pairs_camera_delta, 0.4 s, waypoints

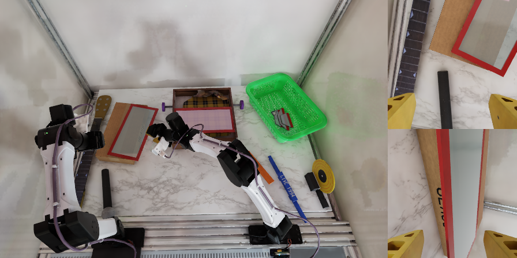R -195 34 1041, -85 7 52, -46 -58 -68, 53. L -384 53 837, -7 14 99, 98 -17 9, 60. Camera 986, -1 -52 -85

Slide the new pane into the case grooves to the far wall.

R: position x=-47 y=+4 z=+27 rotation rx=+1.1 ry=-1.1 rz=+0.2 grip=+1 | L: position x=+0 y=+0 z=+0 grip=+1
